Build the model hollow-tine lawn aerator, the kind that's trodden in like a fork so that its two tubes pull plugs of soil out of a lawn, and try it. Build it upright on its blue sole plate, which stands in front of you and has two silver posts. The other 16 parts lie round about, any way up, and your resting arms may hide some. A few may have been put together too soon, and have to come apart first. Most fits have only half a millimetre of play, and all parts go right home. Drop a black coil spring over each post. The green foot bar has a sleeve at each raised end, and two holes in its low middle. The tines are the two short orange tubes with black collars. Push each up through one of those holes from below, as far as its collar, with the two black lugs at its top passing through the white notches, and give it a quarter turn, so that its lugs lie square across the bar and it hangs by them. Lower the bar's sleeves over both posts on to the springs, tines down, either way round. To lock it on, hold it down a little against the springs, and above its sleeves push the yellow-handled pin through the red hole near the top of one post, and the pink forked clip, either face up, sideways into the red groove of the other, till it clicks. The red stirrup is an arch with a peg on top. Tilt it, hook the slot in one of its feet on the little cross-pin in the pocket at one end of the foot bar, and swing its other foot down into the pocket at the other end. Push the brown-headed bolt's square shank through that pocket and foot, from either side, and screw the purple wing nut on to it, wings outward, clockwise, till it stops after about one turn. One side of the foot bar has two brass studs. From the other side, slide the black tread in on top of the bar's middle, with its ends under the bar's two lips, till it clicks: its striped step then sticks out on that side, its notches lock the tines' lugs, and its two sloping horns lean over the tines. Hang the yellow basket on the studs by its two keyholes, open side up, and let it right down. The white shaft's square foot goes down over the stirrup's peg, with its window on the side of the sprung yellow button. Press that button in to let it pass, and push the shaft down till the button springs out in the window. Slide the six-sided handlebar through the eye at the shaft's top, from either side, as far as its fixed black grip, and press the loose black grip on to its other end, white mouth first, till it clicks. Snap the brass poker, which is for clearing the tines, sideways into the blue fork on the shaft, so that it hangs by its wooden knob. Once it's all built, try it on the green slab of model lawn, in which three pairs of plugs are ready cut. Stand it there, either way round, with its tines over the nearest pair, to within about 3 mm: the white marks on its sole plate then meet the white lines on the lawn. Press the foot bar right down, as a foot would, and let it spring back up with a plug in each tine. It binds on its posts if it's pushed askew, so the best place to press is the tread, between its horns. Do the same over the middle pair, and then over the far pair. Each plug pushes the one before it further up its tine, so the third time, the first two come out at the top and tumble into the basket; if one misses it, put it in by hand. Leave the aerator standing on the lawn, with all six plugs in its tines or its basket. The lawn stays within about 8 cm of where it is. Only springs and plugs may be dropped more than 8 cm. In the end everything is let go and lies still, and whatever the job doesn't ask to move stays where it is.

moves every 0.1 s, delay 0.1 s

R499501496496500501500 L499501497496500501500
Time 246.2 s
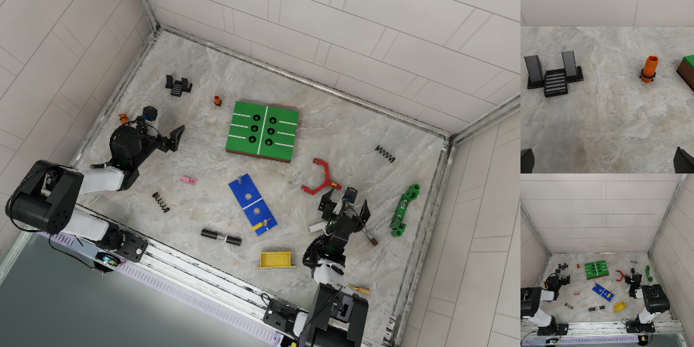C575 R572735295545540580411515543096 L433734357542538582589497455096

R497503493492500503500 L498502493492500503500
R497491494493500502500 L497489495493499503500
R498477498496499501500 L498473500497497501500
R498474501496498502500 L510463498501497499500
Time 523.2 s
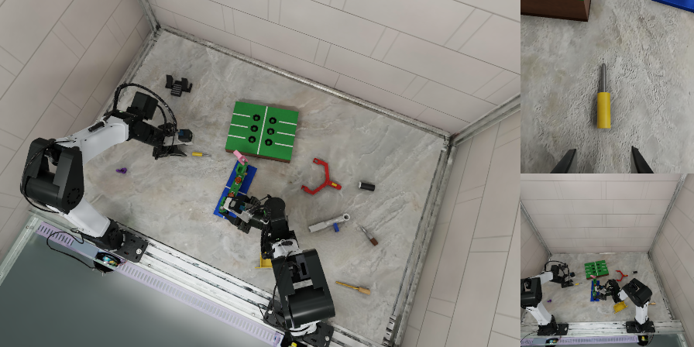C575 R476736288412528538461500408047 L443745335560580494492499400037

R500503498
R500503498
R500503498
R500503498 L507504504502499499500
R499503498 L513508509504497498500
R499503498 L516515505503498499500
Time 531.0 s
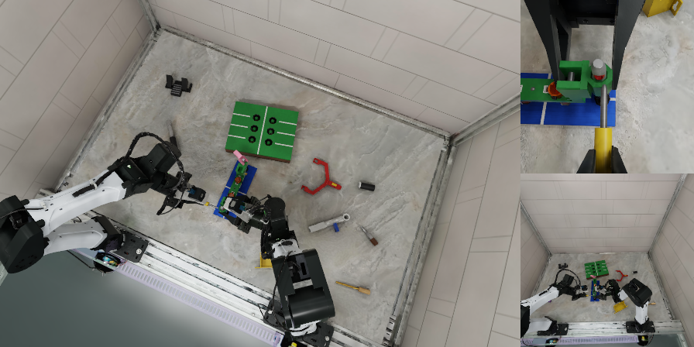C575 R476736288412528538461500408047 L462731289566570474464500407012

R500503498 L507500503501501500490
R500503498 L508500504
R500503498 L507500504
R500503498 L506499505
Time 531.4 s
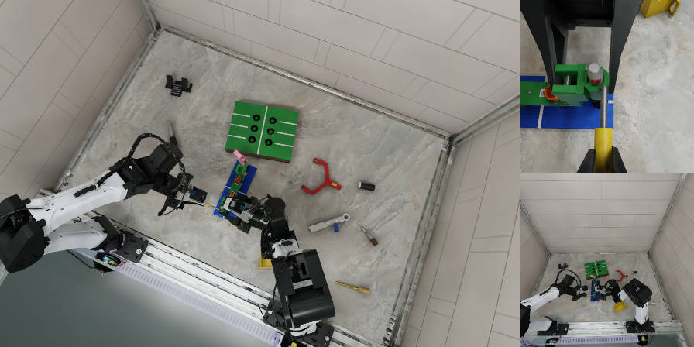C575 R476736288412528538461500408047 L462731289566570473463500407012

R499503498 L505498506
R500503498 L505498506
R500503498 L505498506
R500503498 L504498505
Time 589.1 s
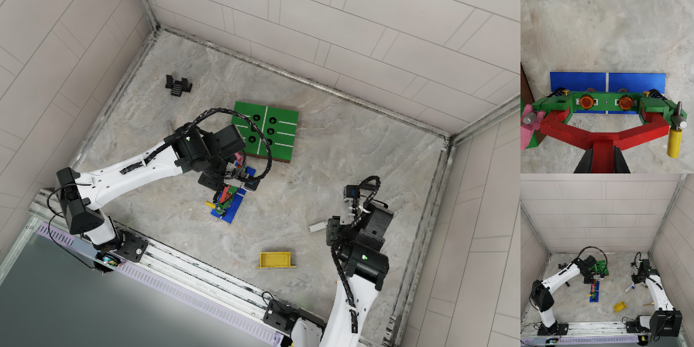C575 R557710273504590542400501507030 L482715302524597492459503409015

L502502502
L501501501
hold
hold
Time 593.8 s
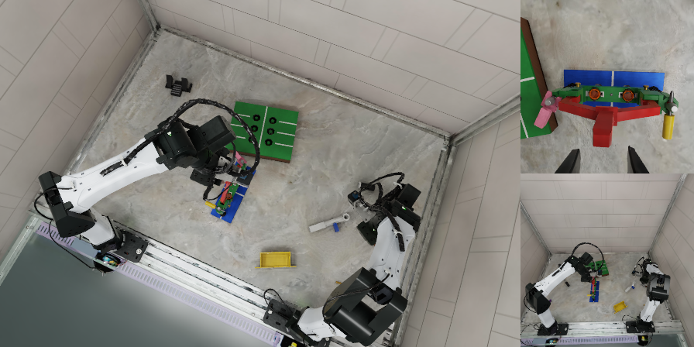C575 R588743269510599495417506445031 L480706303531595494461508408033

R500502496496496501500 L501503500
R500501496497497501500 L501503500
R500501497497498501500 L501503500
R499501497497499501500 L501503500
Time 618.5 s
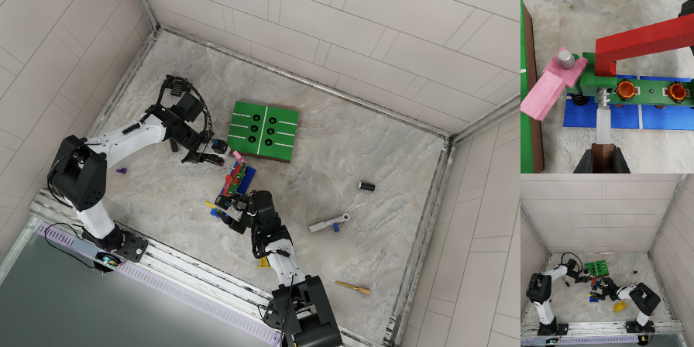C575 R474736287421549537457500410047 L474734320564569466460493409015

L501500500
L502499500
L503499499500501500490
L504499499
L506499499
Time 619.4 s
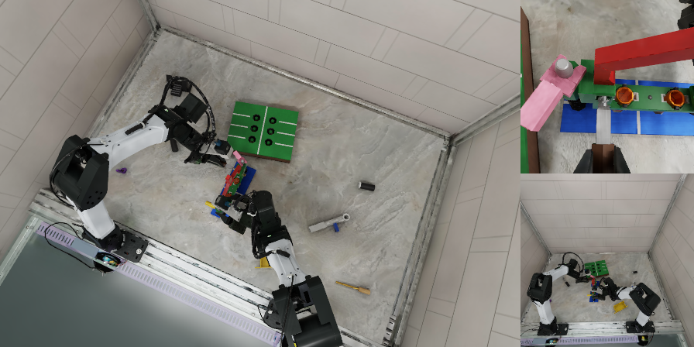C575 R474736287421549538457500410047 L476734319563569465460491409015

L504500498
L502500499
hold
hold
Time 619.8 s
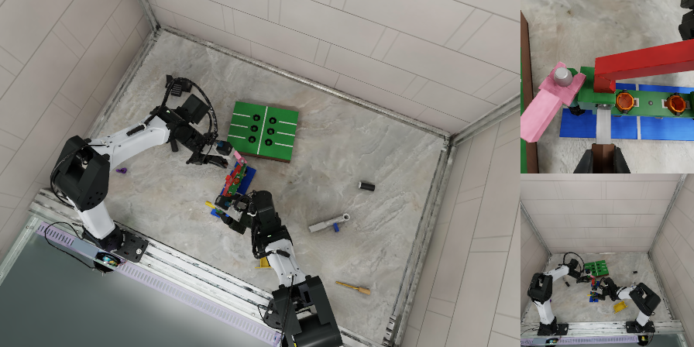C575 R474736287421549538457500410047 L477734319564569465460491409015

hold
hold
L498499500
L498499500
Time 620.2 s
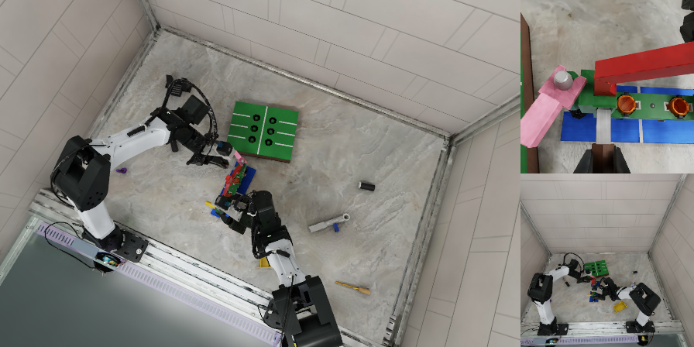C575 R474736287421549538457500410047 L478734319565568465460492409015

L498499500
L499498500
L500498500
L501498500501501501490
L502498499
L503497500501501500490
L504497501
L504497501501500498490
L504497501
L504498500
L504498500
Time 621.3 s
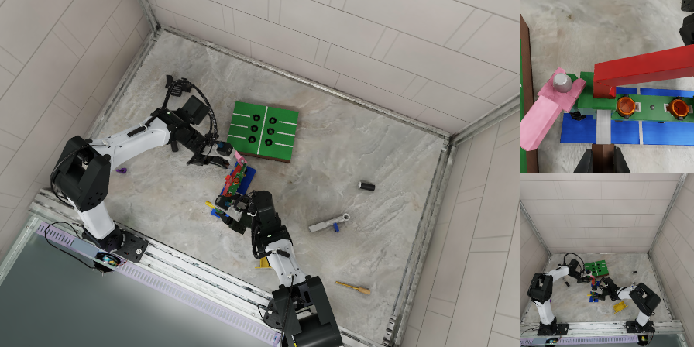C575 R474736287421549538457500410047 L478734318565568465460492409015

L504498500
L504498500500500498490
L506499499
L508499499
L510499498
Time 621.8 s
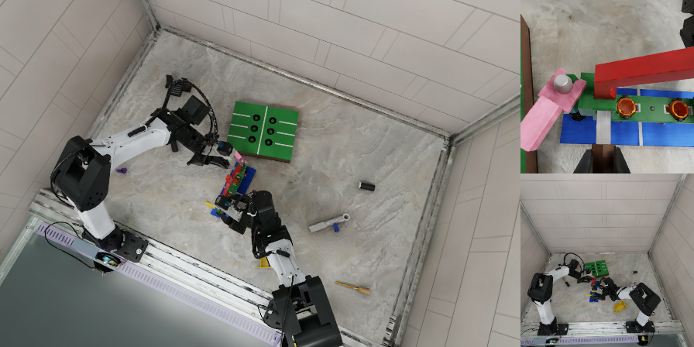C575 R474736287422549538457500410047 L478734318565567465460491409015

L511499497
L513499496
L515499496
L516499494
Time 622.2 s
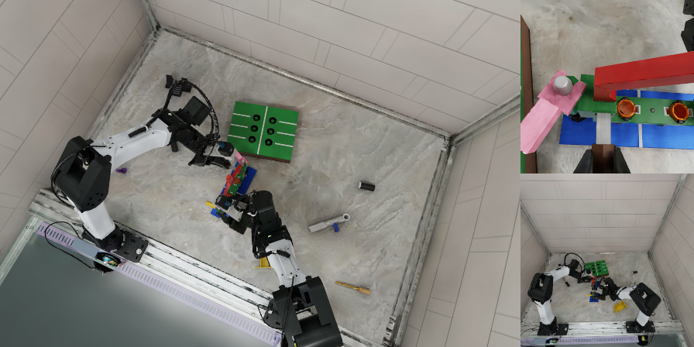C575 R474736287422550538456500410047 L479734318565568466461491408015

L517498492501501497490
R498500500 L516498492500501497490
R497499500 L515497492499501497490
R497499500 L514497492499502497490
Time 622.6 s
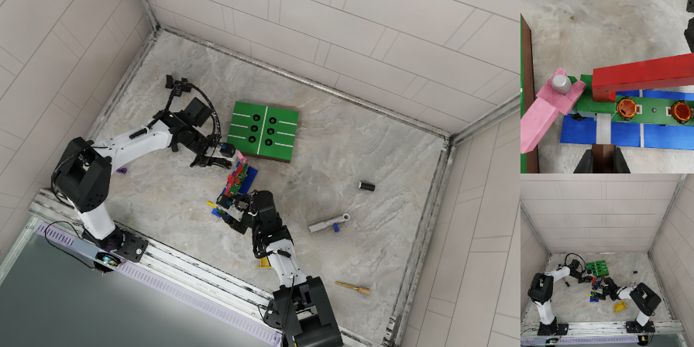C575 R475736288422550538456499410047 L480735318565568467461493408015

R496499500 L514497492499502497490
R497499500 L514497492499502497490
R496499500 L514497492499502497490
R496499500 L514497492499502497490
R496499500 L514497492498502497490
R496499500 L514497492498502497490
R496499500 L514496492499502497490
R496499500 L514497492499502497490
R496499500 L514497492498502497490
R496499500 L514497492498502497490
R496499500 L510497494499502497490
R497499500 L506497495499502497490
R496499500 L503497496499502497490
R496499500 L500497497499502497490
R497499500 L498497499499502497490
R497499500 L496497501498501498490
R497499500 L496497500498501498490
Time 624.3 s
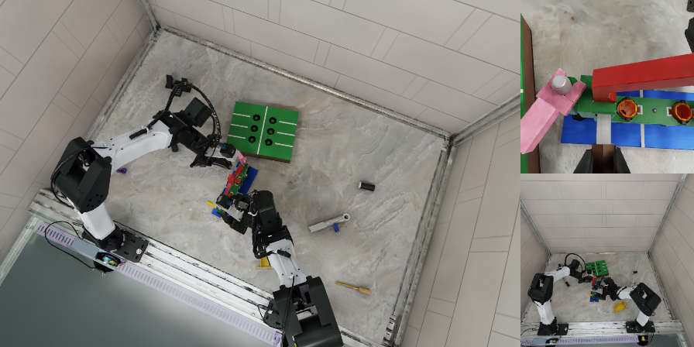C575 R475736288422550538456500410047 L480735318566568467461494408015

R498500500 L495497501
L496499499
L497499498
L497500500
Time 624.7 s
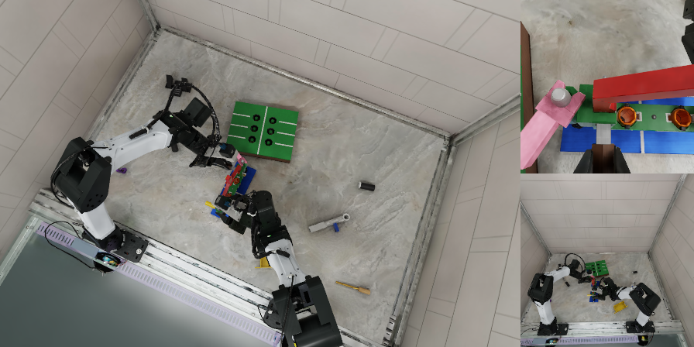C575 R474736287422549538457500410047 L480734317566567466460493409015

L496501502
L496500504
L497499504
L497499501
L498499500
L498499500
L497499500
L497499501
L497499501
L497499501
L497500501
L497499501
L498500500
L498500500
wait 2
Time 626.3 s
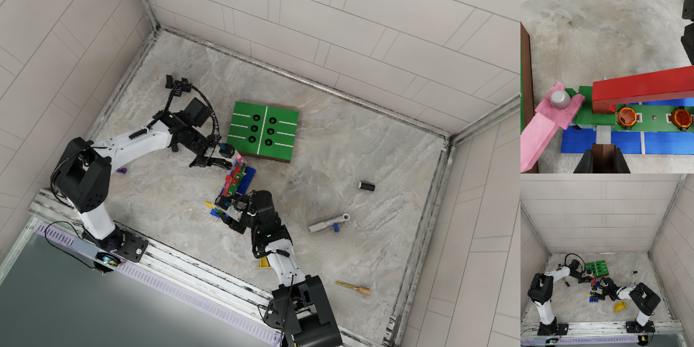C575 R474736287421549537458500409047 L480734317566567466459494409015

L502499500
L505499500500499500490
L508499499
L510499498500498501490
L510500496
L512500495
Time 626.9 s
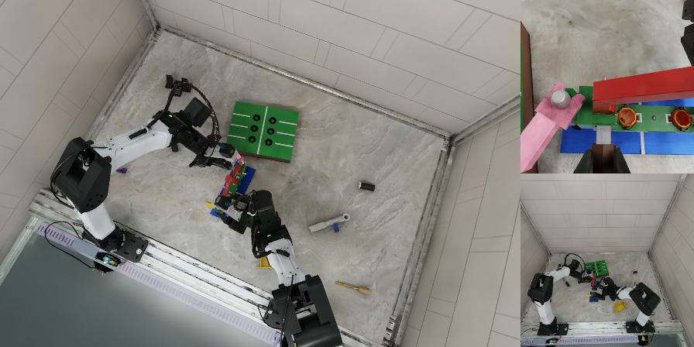C575 R474736287421549537458500409047 L480734317566567466460493409015

L511500495
L511499496
L510499495
L510499495
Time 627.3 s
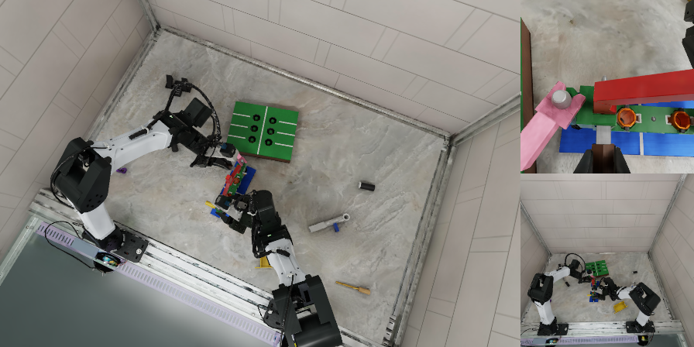C575 R474736288421549537457500410047 L480734317566567467461492408015

L510500495
L510499495
L510499496
L509499496
L508500496
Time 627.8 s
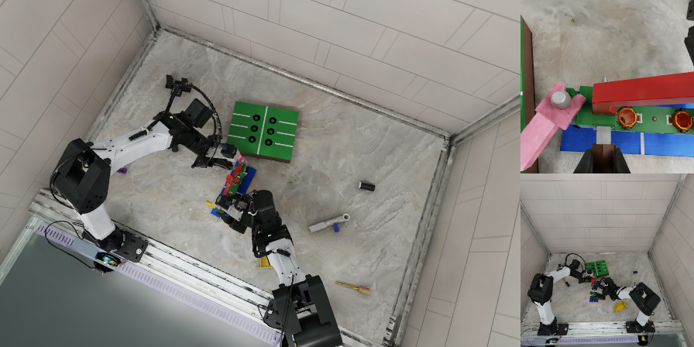C575 R474736288421549537457500410047 L481734317565568468462493408015

L508499496
L508499496
L508499496
L508499496
L508499496
L508499496
L508499496
L508499496
L510499495499502498490
L512498495500503498490
L512498495500503498490
L511498495500503498490
L512498495499503498490
L511498495499503498490
L511498495499503497490
L511498495499503497490
L511498495499503497490
L511498495499503498490
L511498495499503498490
L511498495499503497490
L511498495499503497490
L511498495499503498490
L511498495499503498490
L512498494500503497490
L513497493500504496490
L513497493500504496490
L513497494500504496490
L513497494499504496490
L513497494499504497490
L513497493499504496490
L513497494499504496490
L513497493499504496490
L513497493499504496490
L513497494499504496490
L513497493499504497490
L513497493499504497490
L513497493499504496490
L513497493499504496490
L514497493499504496490
L515497492500505495490
L515497492500505495490
L515497492499505495490
L515497492499505495490
L514497492499505495490
L512498495499504496490
L509500497500503497490
L509500497500503497490
L510500497499503497490
L510500497499503497490
L510500497499503497490
L510500497499503497490
L510500497499503497490
L510500497499503497490
L510500497499503497490
L510500497499503497490
L510500497499503497490
L510500497499503497490
L510500497499503497490
L510499497499503497490
L507500497500504496490
L504499497500506495490
L502501499499505495490
L500502502499503496490
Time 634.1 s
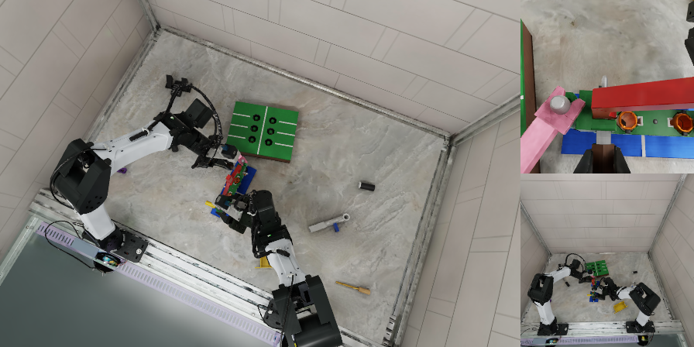C575 R474736288421549538457501410047 L482734317566568468460495408015

R502500500 L500502504498502496490
R503500501 L500502504498502496490
R502500501 L502502501498502496490
R502500501 L504502500498501497490
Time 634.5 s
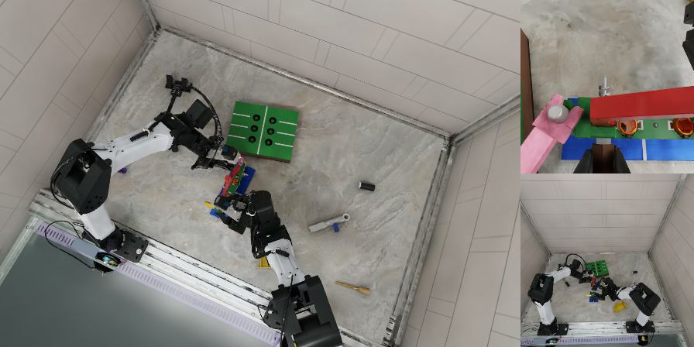C575 R473736287421549537458501409047 L482734317566568467459495409015

R502500500 L504502500498502498490
R502500500 L504502501499502499490
R502500500 L505502500499501498490
L506502499498500497490
L506502499499501498490
L507502499500502499490
L507501499499502498490
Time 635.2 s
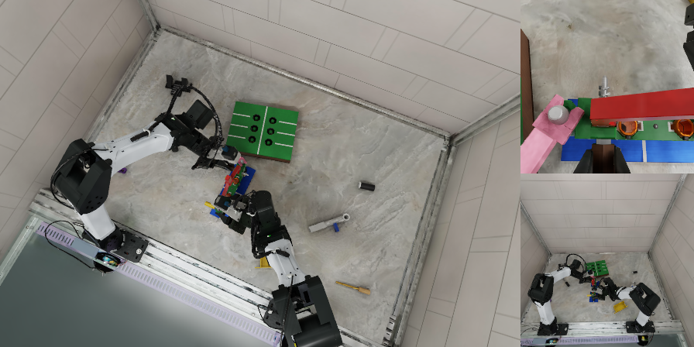C575 R473736287421549537457500410047 L482734316566567467459495409015

L508502499
L508502498
L509501498
L509501498
L509501498
L508502498499502498490
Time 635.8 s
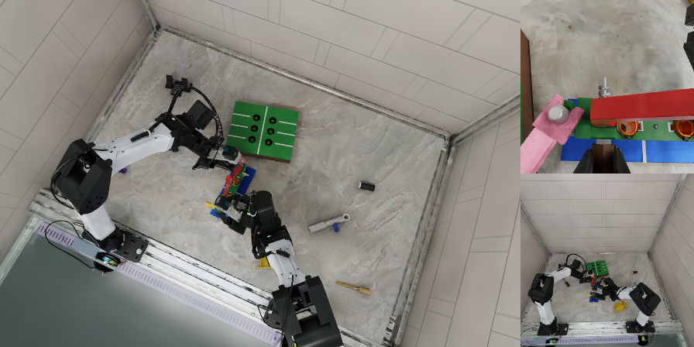C575 R474736287421549538457500410047 L482734316566568467460495409015

L508501498499502498490
L508502498499502498490
L508502498499502498490
L508501498499502498490
L507501498
L505501498
R498500500 L503500499
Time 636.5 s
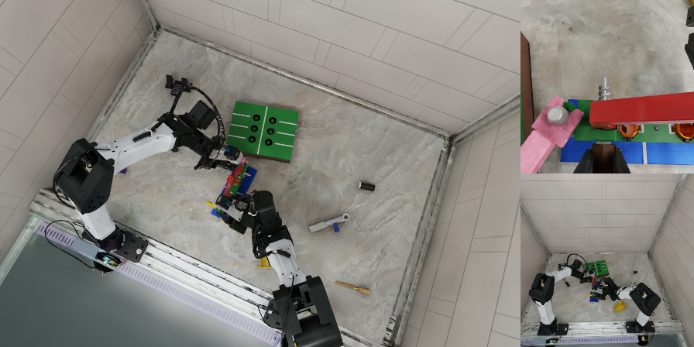C575 R474736287422549538456500410047 L484734316566567467459495409015

R498500500 L502500499
R498500500
R498500500
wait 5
R498499500500499500518 L500500500
R498499500500499500518 L499500501500500500490
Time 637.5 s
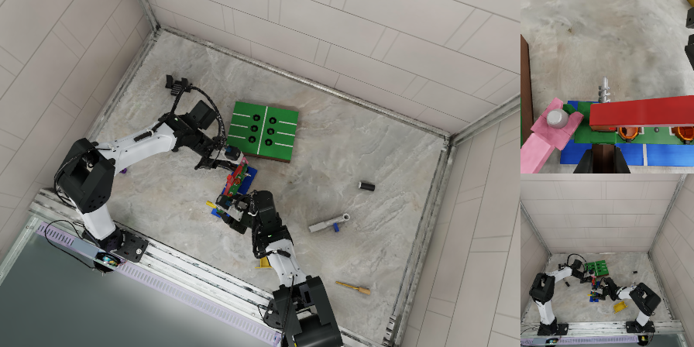C575 R474736287422550538456500410047 L484735316566567466459495409015

R498499500500499500517 L500500501500500500514
R504500504 L495502504500498502513
R507501506499504499500 L491502507500497503511
R506501505499503499500 L488505511501496504500
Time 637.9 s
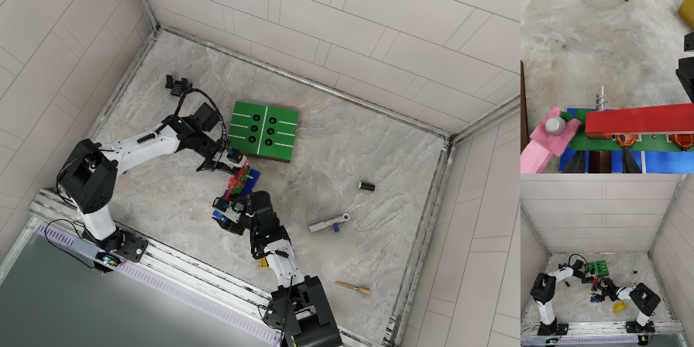C575 R472735286420549535460500408063 L487733313568564463455496411026

R505501504499503499500 L488505511501496505500
R505501504499503499500 L489505510501496505500
R504502503 L489505509501497505500
R503501503 L491505508502497504500
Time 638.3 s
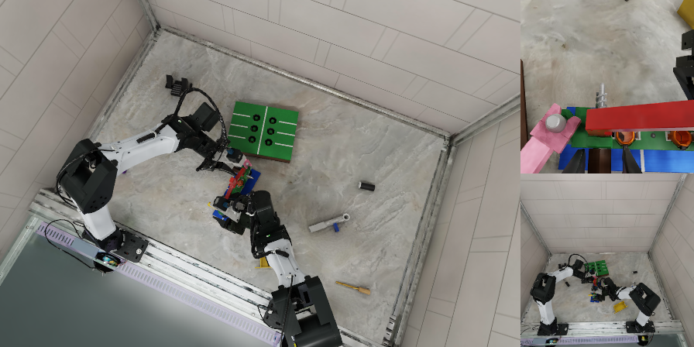C575 R473735286420549535460500409063 L487733314568564463456495410026

R502501502 L494504505502498503500
L497503502
L498502500
hold
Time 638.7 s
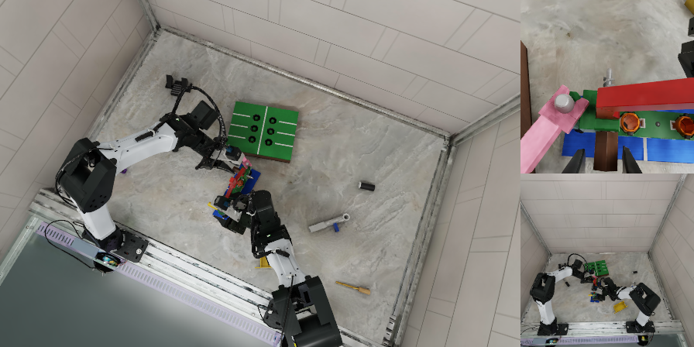C575 R473736287421550536458500409063 L485734316566566465458494409026

hold
hold
hold
R508495497501502500500 L492493503501498499500
R517491493503504501500 L485486507502495498500
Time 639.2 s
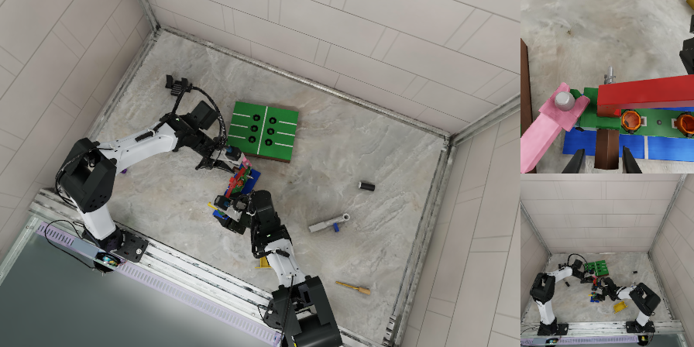C575 R473736287421550537458500409064 L485735316566567466458495409026

R523489488502506500500 L478482511502491500500
R525487484501507500500 L475478515502488501500
R519488489499506499500 L474485516499483505500
R515494491496506499500 L471496515495480510500
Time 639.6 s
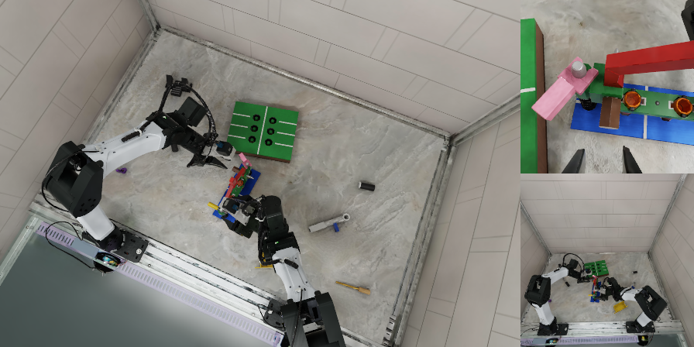C575 R480732285424549543452502412064 L478731320569568473466497406026

R513500492494505498500 L460505517491471515505
R512501491493505498500 L451509520489464519505
R513499491493505498500 L436509521487454521508
R513497491493506498500 L426507523487448522506
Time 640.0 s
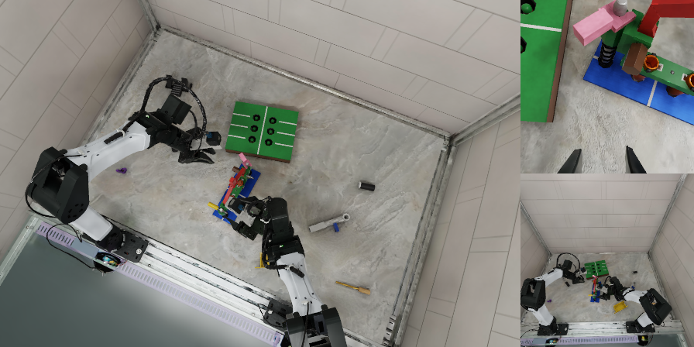C575 R484731284427552545447498415064 L466733325564576486494486401032

R515496491492507498500 L421507518487446520507
R516496490491507498500 L421508513489446519505
R518494489490508497500 L422509506489445518507
R519492489490509497500 L423510502490444517505
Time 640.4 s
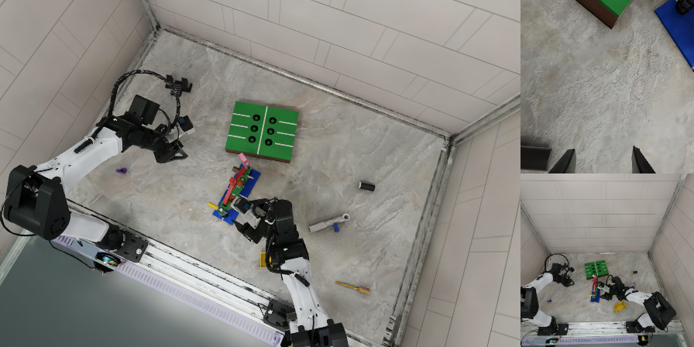C575 R489731282431557545441493420064 L441735330549587506547480414040

R521492487488511496500 L421510497491442516507
R523494484486512496500 L419510492493442515505
R529500479480517494500 L426509487495446513506
R534503474475521492500 L434507485496452511500
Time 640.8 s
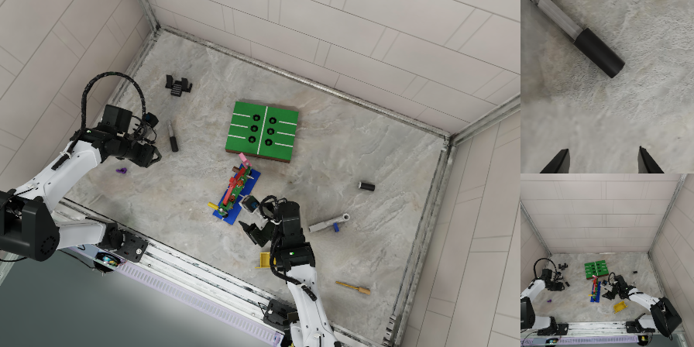C575 R495728280439564546432487428064 L418738328527594520588485454048

R540502470471526490500 L445506485498458510505
R545499468469530487500 L452506485498462509500
R549496466468534484500 L457505484499465509500
R552495463466536481500 L458505483500466508500
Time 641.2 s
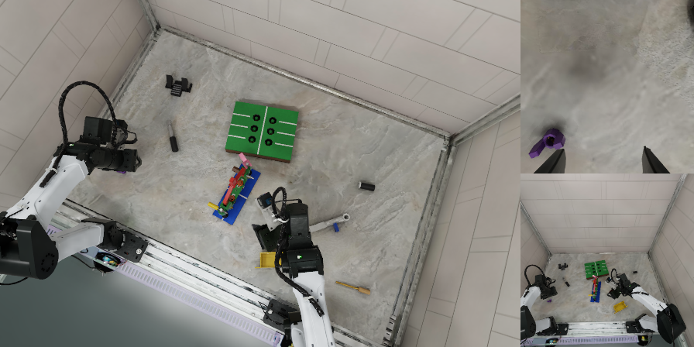C575 R507726275457580542415479452064 L401740323509597524599492494053

R551491461468535480500 L465504485500472507500
R549487461470533479500 L472503487501478505500
R542487465475528481500 L483501492501486504500
R536486469480523483500 L490501496501492503500
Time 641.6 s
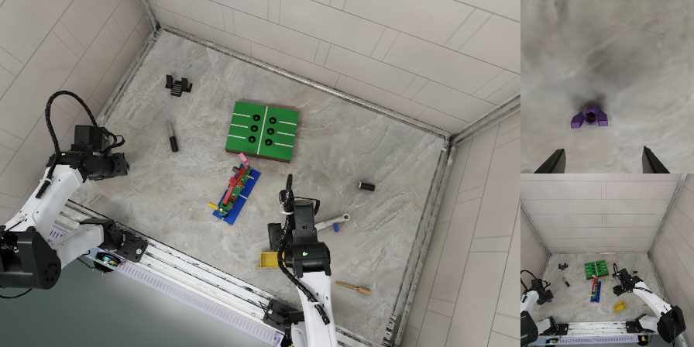C575 R521720268487595528401489492064 L392742318497597524598498520053

R526488476486516488500 L494500499501495502500
R518489484491511491500 L495500500500496502500
R511494488494506494500 L495500500500497502500
R507498490495503496500 L495500500500497502500
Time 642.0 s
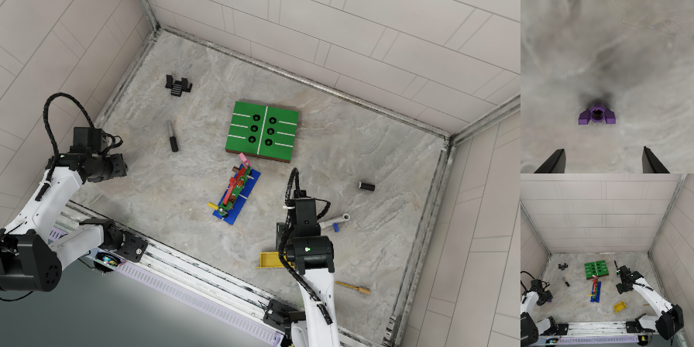C575 R527716265498598521400497505064 L391742318497597524598498521053

R504500491496501498500 L496500500500497502500
R503500493497500498500 L497500500
R503499495
R502499496
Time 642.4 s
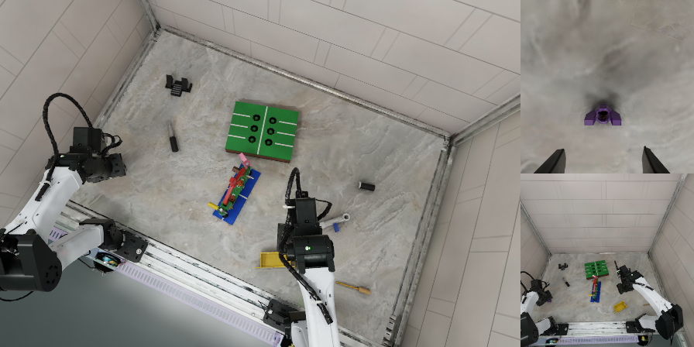C575 R527716264500598519400499507064 L390742318494597524597500524053

R502499497
R501500498
hold
hold
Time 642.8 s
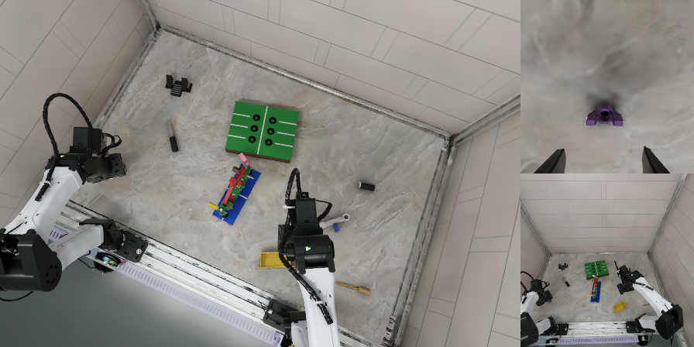C575 R528715263501598517400500507064 L390742318494597524597500525053

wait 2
L500505507503501499500
L500511515506501499500
L499518513504501500500
L499522511502501500500
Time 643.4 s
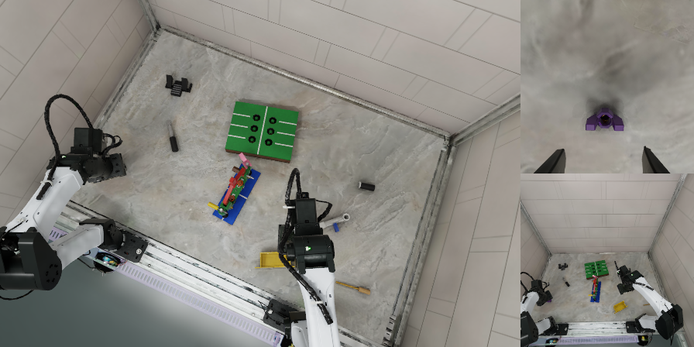C575 R528716263501599517400500507064 L390745319494597525597500525053

L499517510
L499512511503501500500
L499509509503501500500
L499509507
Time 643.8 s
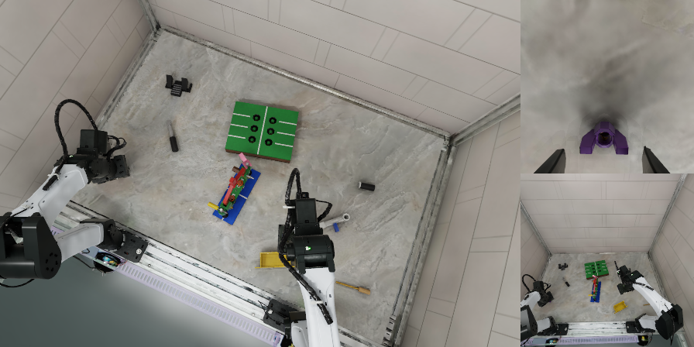C575 R528716263501599517400500507064 L390750319494597523597500525053

L499507504
L499504504
L499501505
L499500505
